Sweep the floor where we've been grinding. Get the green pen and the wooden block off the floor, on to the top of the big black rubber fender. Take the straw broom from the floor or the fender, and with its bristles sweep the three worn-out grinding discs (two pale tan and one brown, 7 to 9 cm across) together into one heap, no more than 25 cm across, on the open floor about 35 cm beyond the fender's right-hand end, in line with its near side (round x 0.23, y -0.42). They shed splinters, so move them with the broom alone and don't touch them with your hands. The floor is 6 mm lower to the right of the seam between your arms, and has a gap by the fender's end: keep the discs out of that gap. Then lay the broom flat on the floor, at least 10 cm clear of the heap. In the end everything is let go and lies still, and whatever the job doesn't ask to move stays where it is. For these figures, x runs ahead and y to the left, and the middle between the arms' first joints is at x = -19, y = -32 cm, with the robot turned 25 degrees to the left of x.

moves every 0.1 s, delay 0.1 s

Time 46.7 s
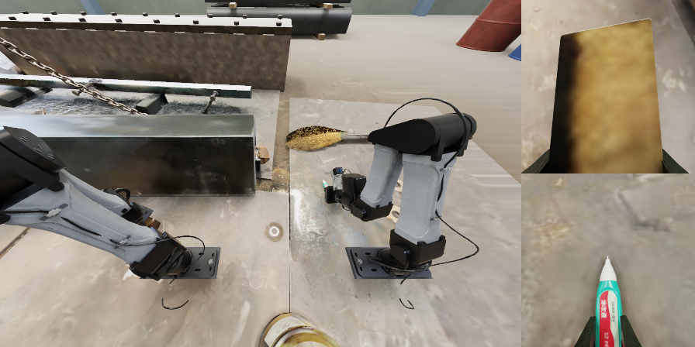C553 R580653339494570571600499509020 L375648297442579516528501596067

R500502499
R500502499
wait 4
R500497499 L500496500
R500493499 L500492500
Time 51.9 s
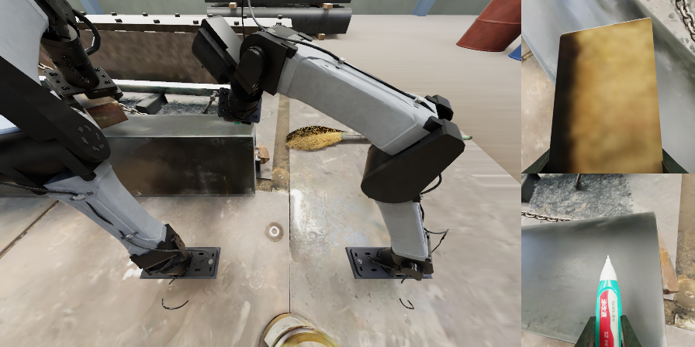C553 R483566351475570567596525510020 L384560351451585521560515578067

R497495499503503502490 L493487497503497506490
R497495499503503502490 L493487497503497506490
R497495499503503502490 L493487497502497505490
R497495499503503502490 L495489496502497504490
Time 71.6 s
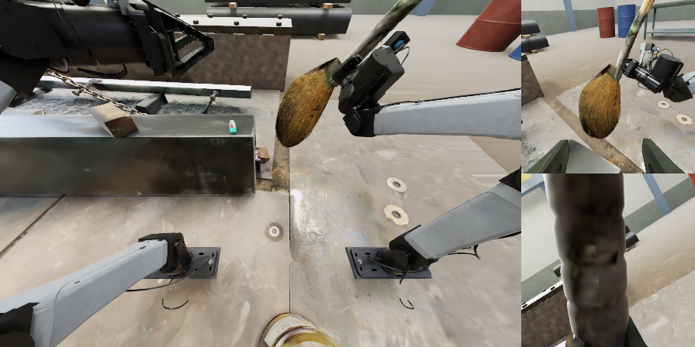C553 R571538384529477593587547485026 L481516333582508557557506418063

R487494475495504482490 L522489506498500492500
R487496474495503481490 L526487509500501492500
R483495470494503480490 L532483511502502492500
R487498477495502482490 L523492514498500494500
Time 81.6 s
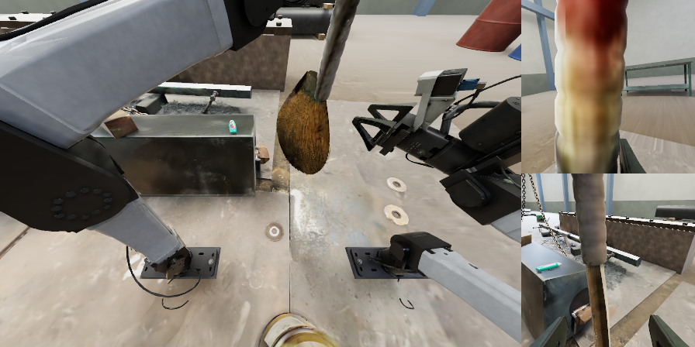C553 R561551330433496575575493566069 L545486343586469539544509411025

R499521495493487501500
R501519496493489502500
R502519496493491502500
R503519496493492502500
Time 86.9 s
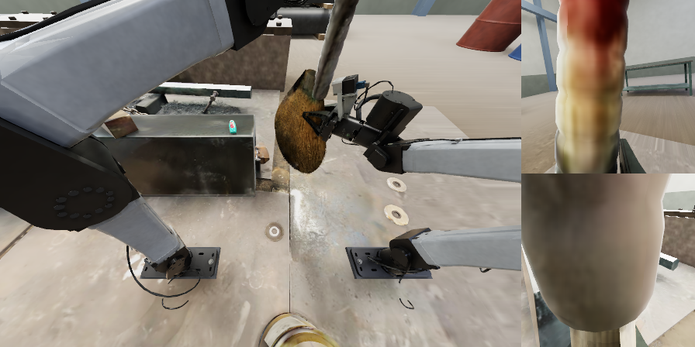C553 R534562352422499562562497578027 L545486343587469539544511411025

R502495502 L501503501
R502495502 L501503501
R502496502 L501503501
R502496502 L501503501
R501496501 L501503501
R501497501 L501503501
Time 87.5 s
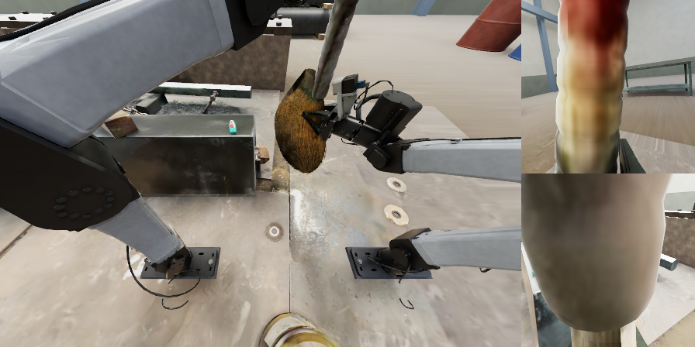C553 R534562353422499562562496578027 L545486343586468539544511411025

R501497501 L501503501
R501497501 L501503501
R501497501 L501503501
R501497501 L501503501
R501497501 L501503501
R501497501 L501503501
R501497501 L501503501
R501497501 L501503501
R501497500 L501503501
R501497500 L501503501
R501497501 L501503501
R501498501 L501503501
R501497500 L501503501
R501498500 L501503501
R501498500 L501503501
R501498500 L501503501
R501498500 L501502501
R501498500 L501503501499501500540
R501498500 L501502501499501500540
L501502501500500501536
R494505493501495497475 L502504501503499503508
R493506491502494496475 L503505502504499503500
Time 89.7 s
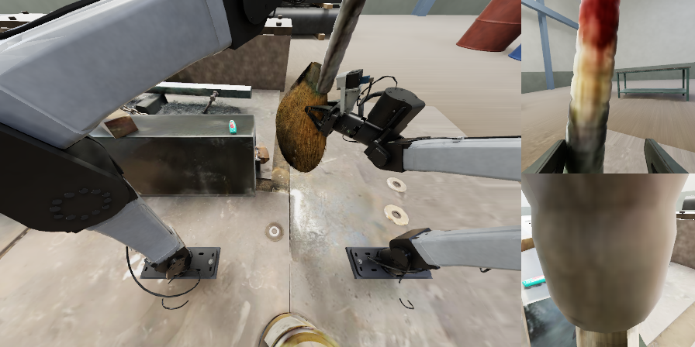C553 R536560355426497567567501574026 L544485343586468540543505410070

R493506491502494496475 L503504502504499503500
R494506492502495496490 L503505502503500503500
R495506493501496497490 L503504502503500502500
R496506495500497498490 L495507498
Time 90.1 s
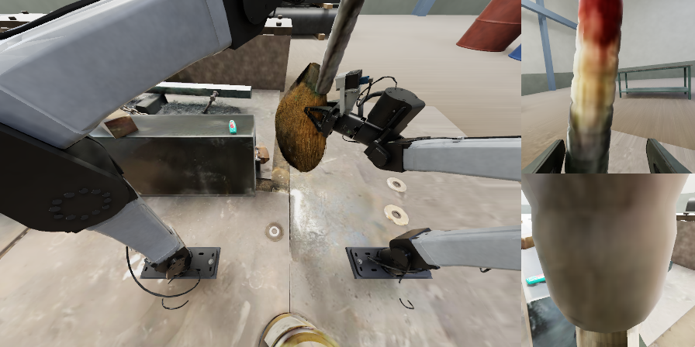C553 R535560354424497564564497576026 L544485343586468540544508411070

R498505497 L487510494
R499505498 L475511488
R500505499 L462505482
R501504500 L462499481
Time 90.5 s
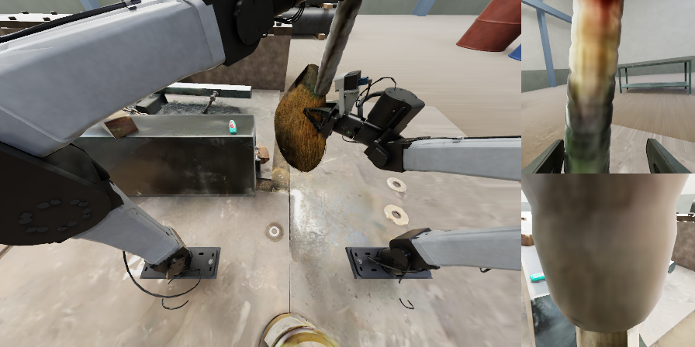C553 R534560354422497563563497577026 L539492341586471541545509411070

R501504500 L468499482
R501503500 L474504485
R500502500 L481510497498501502478
L485511506497499504478
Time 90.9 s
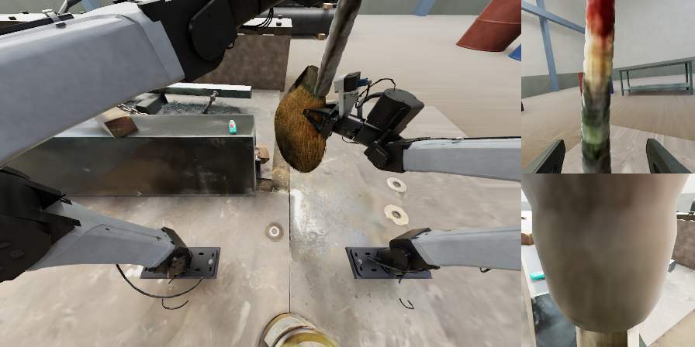C553 R535561353422498563563497577026 L529492337586469541546511412059

L481515515497497508490
L476521520497495511500
L476517517499495510500
R499502500499502499490 L475515513500496510500
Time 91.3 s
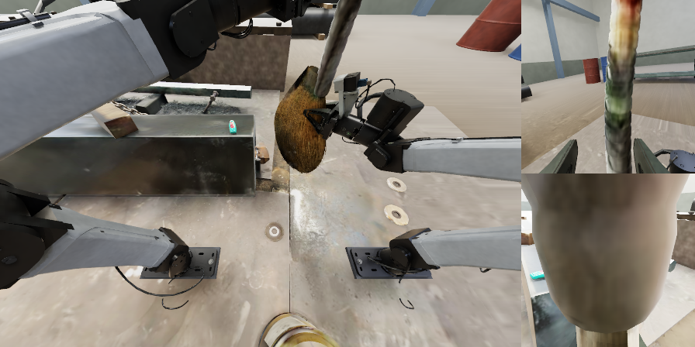C553 R535561353422498563563497577026 L522499344586481548551511414049

R498503499497503498490 L472517513500496511500
R497502498497503498490 L468519515500495512500
R499496499 L479511508501498508500
R498495499500505498490 L478511505501498508500
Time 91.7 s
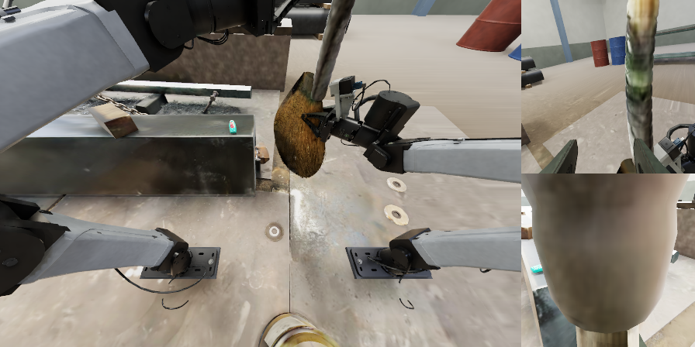C553 R534564352423503563564500577026 L512506350583493555555514418049

R496498498498507496490 L474514505499498509500
R494499498496508494490 L466517508498496511500
R497493501500507496490 L476509504500498507500
R497488503501509496490 L476507501501499507500
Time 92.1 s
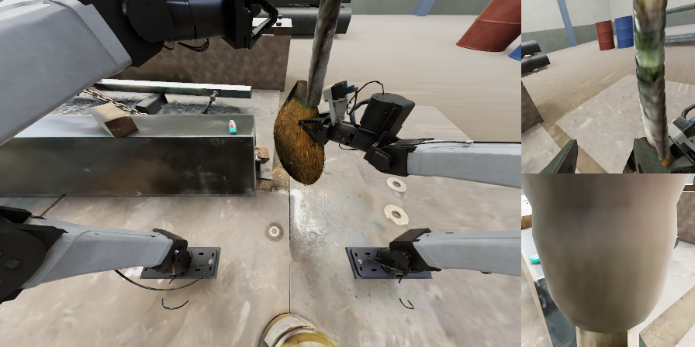C553 R532570350426516566567503574026 L503513353580505559558516420049

R495485503500511495490 L472509499499499507500
R492486501498511494490 L464512501498498509500
R495481505501510497490 L476504499500499506500
R497478505502511498490 L476502496500500505500
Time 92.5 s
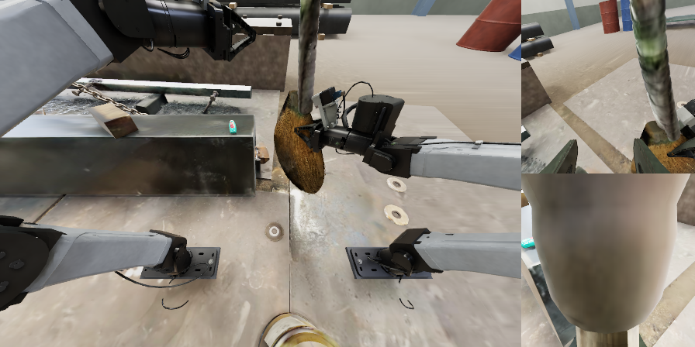C553 R529574347433528569572502570026 L493521355576517562560516422049

R497480502501512498490 L472503493499500505500
R494484497499512497490 L463505492498498506500
R496482501500510500490 L476496492502500504500
R497482496502511501490 L477494489502501503500
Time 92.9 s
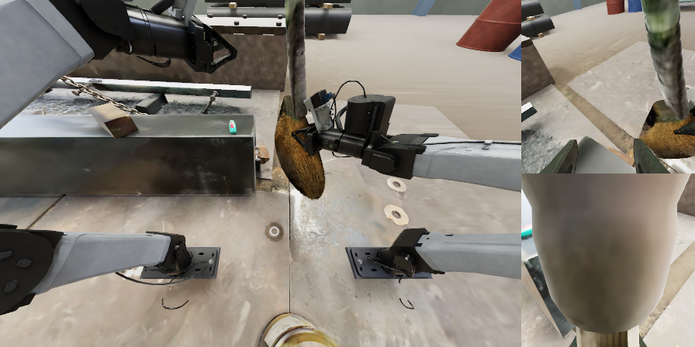C553 R527577344440537571576500564026 L482527354572527564563514423049

R497482489502511502490 L473498486499500503500
R494486480501511502490 L466501484498499503500
R498487487502510503490 L478493488
R502495483502511502490 L480492484502501501500
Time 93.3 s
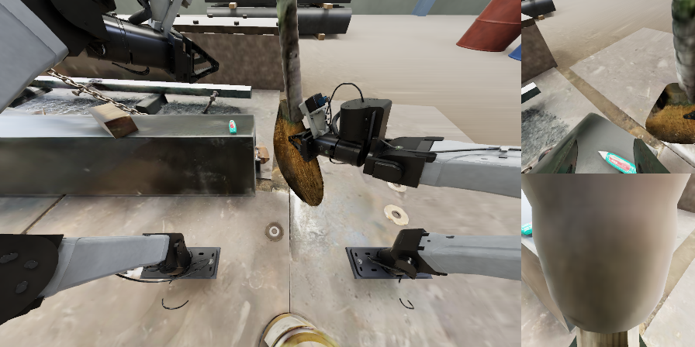C553 R524574338444537574579499561026 L471532351568535564565511425049

R504503476501513501490 L477496479499501500500
R501509467500512501490 L470497477497499500500
R504506479500511502490 L481492483
R503504482501514502490 L483490481502501499500
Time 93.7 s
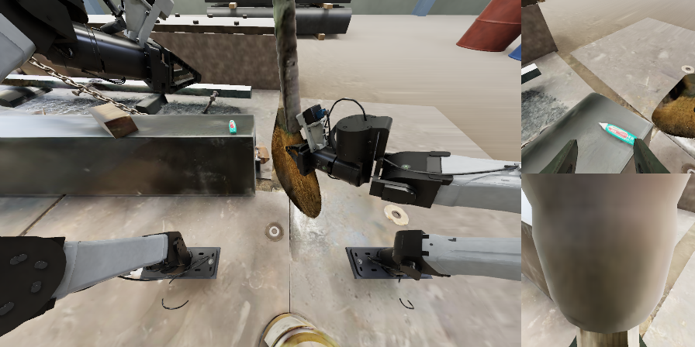C553 R521577326447537576582498558026 L462536345565541564568505427049

R498503478501515502490 L480492475500500497500
R495504474501515501490 L478491474500498497500
R490504478501517501490 L485487479503500497500
R485501483502519501490 L491486484504501498500
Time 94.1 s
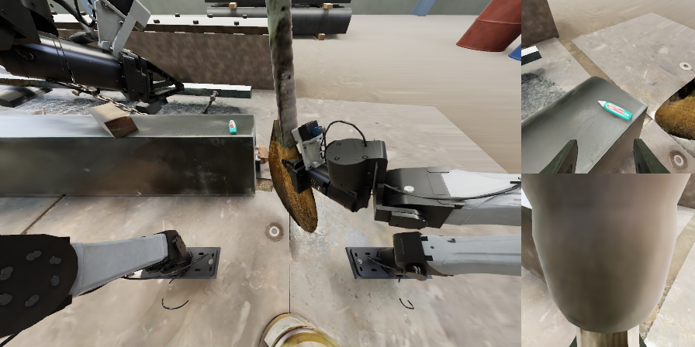C553 R518580316452538579585497552026 L454538337563545563572497431049

R483494488503518503490 L494486488505502498500
R478484491504521506490 L498486493506502498500
R474481493504523507490 L501486497506502499500
R477484496505521507490 L503487498505502498500
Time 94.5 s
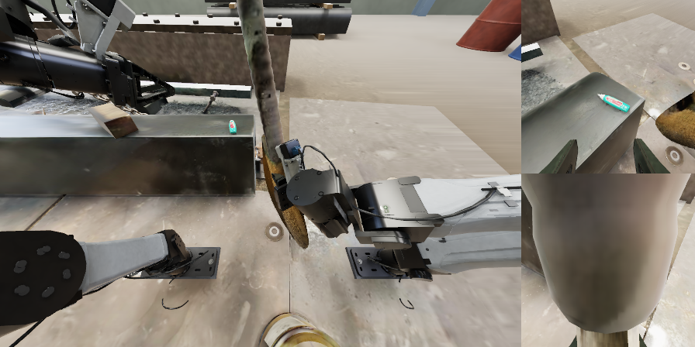C553 R509582309464541584590493543026 L452538334563544564572497431049

R477487499506520509490 L502488498504502498500
R479488503506520508490 L502488499504502498500
R478489503506518507490 L502488499503501498500
R486489503507514507490 L502491500502501498500
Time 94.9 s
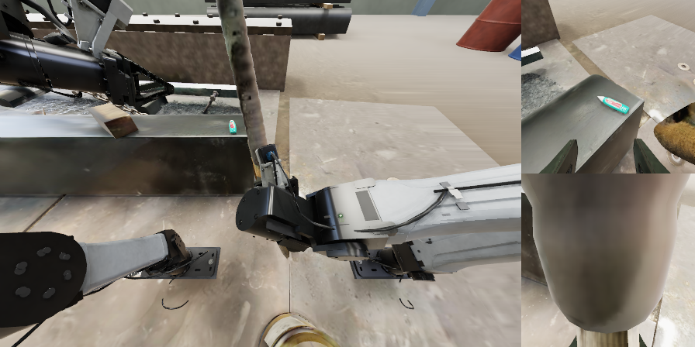C553 R500583306474541587595494531026 L453536334564542564571498430049

R489489503507511507490 L501495500
R491490503507509505490 L500498500
R489493503507508502490
R490495502507507501490
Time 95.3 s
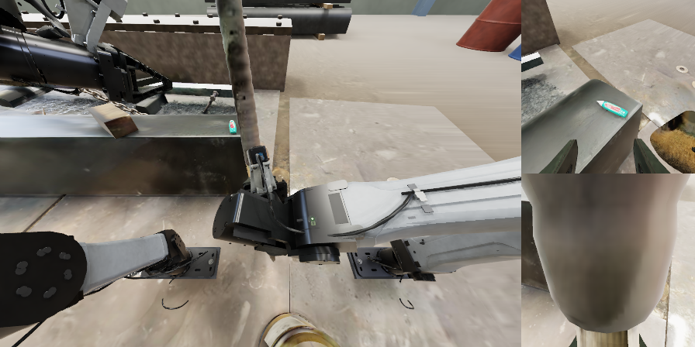C553 R496583306476540588596499526026 L453534333565541564571499429049

R492495502507507501490
R494493503507507501490
R495493503508506501490
R494493503508506501490
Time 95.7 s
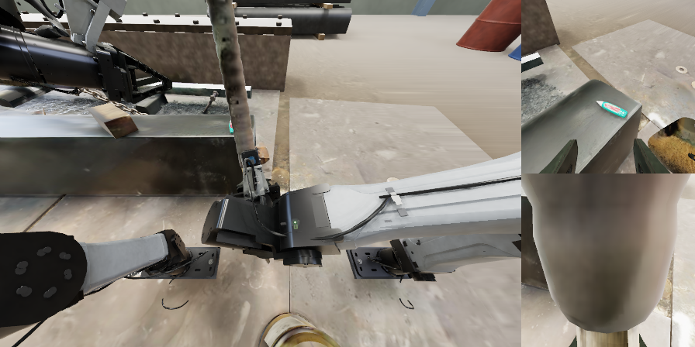C553 R493584305478541589597499525026 L453534333565541564571499429049

R494494502508505501490
R495493503508505501490
R498491503508505501490
R499490504507505500490
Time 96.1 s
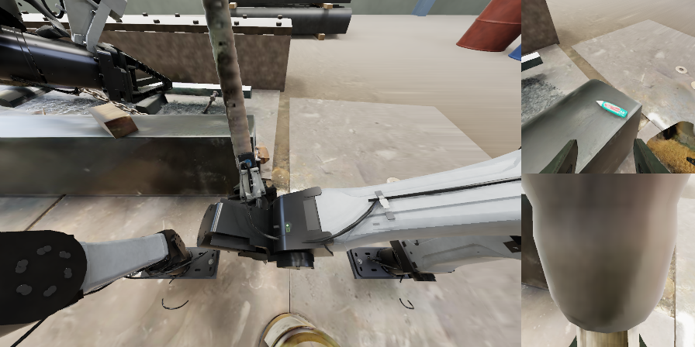C553 R492585305478540589597499525026 L453535333565541564571498429049

R500490504507505500490
R500490504507505500490
R500491504507505500490
R502492503507505500490
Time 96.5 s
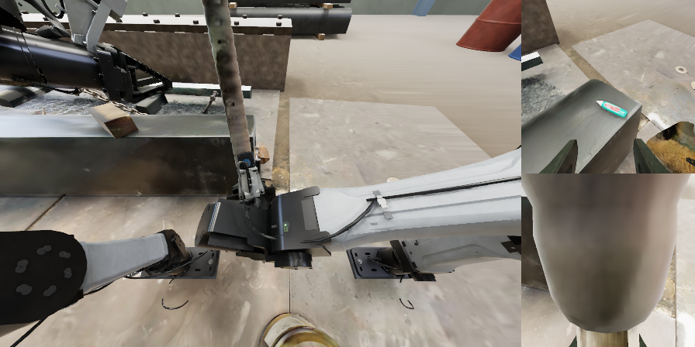C553 R491584305478539590597499524026 L453535333565541564571498429049

R503493503506504500490
R503494503505503500490
R502496503503502500490
R501498501
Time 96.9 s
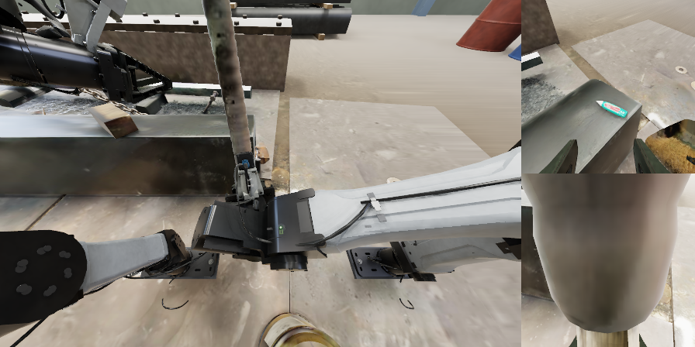C553 R492583306481534592598498521026 L453535333565541564571498429049

hold
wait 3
R499503500
R499505500
R499508499
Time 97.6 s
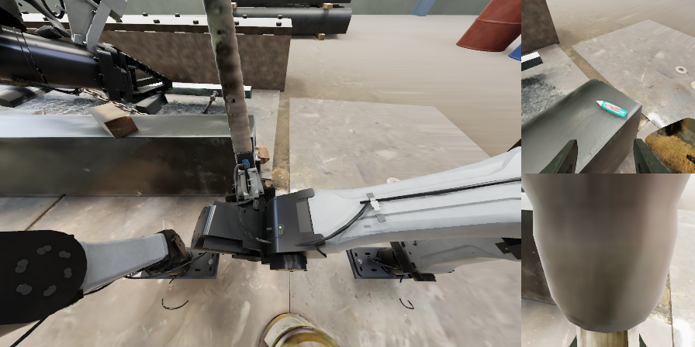C553 R492583306482534592598498520026 L453535333565541564571498429049

R500510499
R501512499498499499490
R502514499
R503517498498499497490
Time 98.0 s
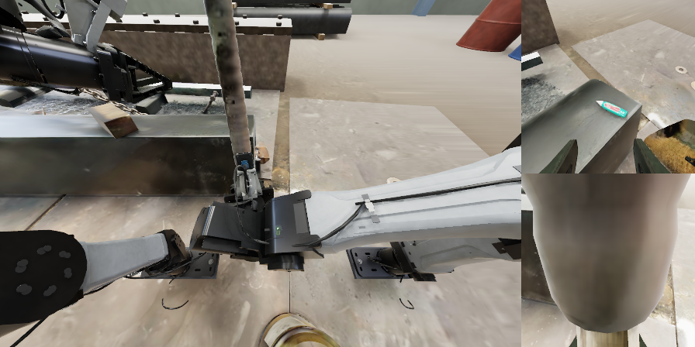C553 R491583306481533592598499520026 L453535333565541564571498429049

R503520498498499497490
R504522498498499496490
R504522497498499496490
R504522497498499496490
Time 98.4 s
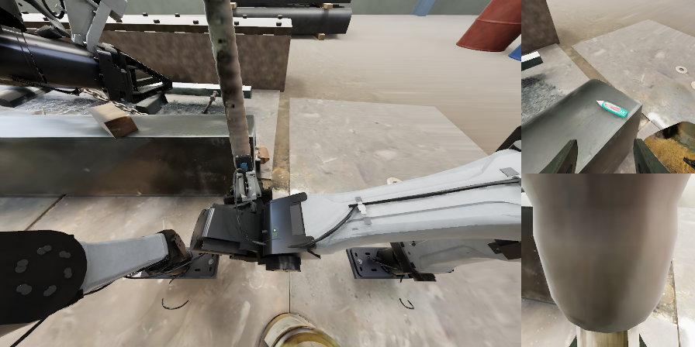C553 R490586306482534592598499520026 L453535333565541564571498429049

R504521497498499497490
R505521497497499497490
R505521497497498496490
R505522497497498496490
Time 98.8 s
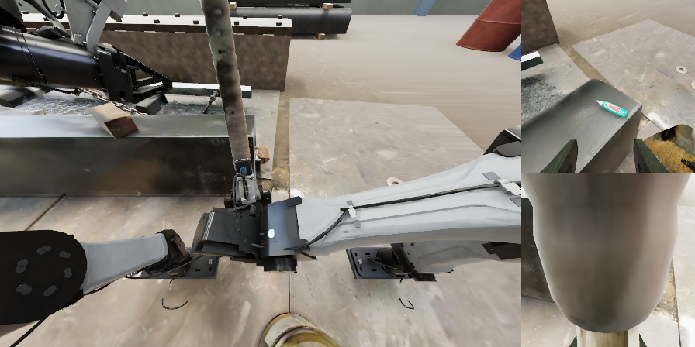C553 R490588306482534592598499520026 L453535333565541564571498429049

R504523497497498496490
R505523497497498495490
R505522497497498496490
R505518497498498496490
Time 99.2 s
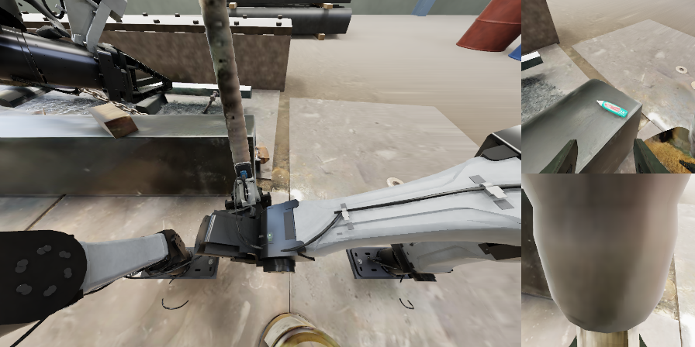C553 R490591306482534592598498520026 L453535333565541564571498429049

R505518497498498496490
R505518497497499496490
R506517497497499496490
R506517497497499497490
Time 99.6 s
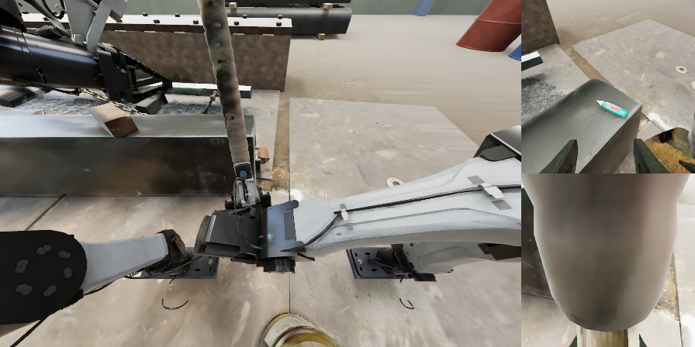C553 R490591306482534592598498520026 L453535333565541564571498429049

R505517497497499497490
R505517497497499497490
R500500500500500500490
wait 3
R504501500
R508502501499500499490
R516503501499499498490
R523505502498499497490
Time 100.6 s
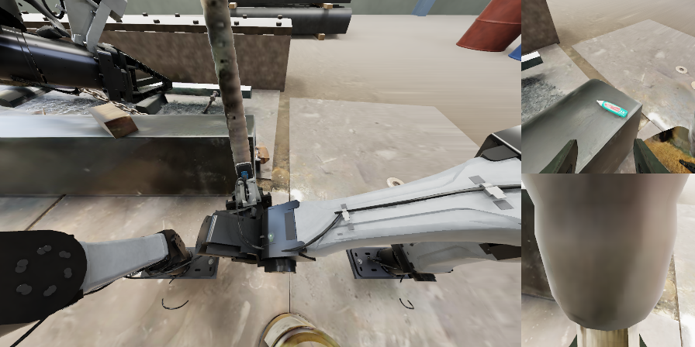C553 R491591306481534592598500520026 L453535333565541564571498429049

R529506503497497495490
R532507504497495493490
R536507504498489491490
R538506505499483489490
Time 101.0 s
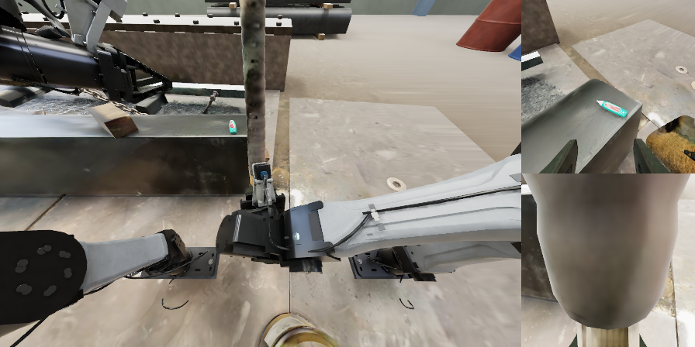C553 R500591306477534591597508521026 L453535333565541564571498429049

R539506505500479486490
R537505506502476483490
R534504508502478484490
R532504510503481485490
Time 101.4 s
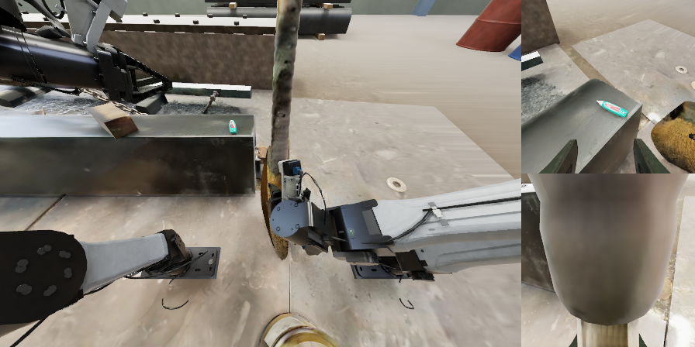C553 R513592309463535586593508536026 L453535333565541564571498429049

R527503511503486486490
R524503511502489488490
R517502509502492490490
R513501506502493491490
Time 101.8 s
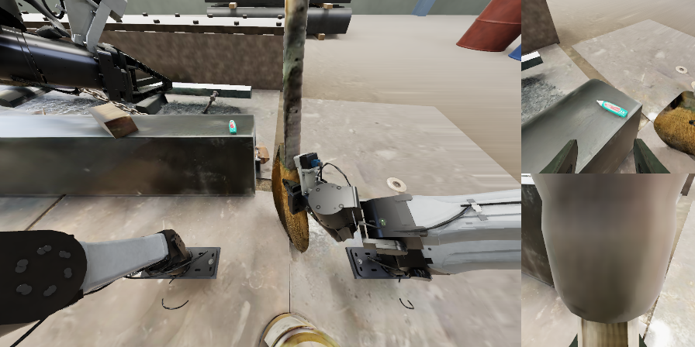C553 R522592312459536584590503543026 L453535333565541564571498429049

R505490502502494492490
R501479500502495493490
R497471500502496495490
R491462501503496500490
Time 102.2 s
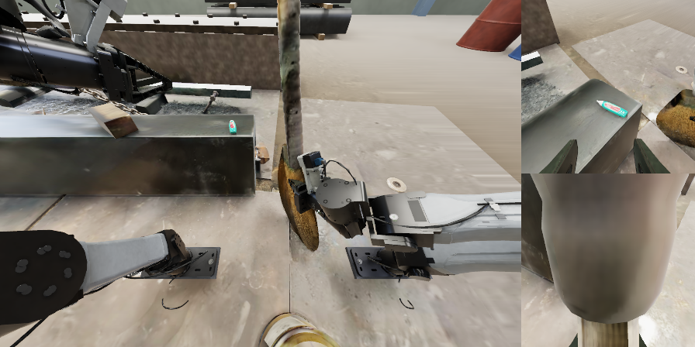C553 R525593312461542582589494545026 L453535333565541564571498429049

R489462500504495505490
R488462498504493508490
R489467493503490508490
R488470488502486507490
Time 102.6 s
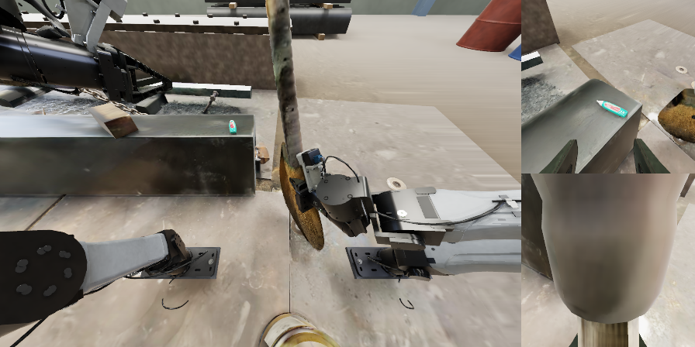C553 R525590312460541582588493547026 L453535333565541564571498429049

R489475480502481506490
R490481474502477504490
R491490468502473502490
R490493465502471501490
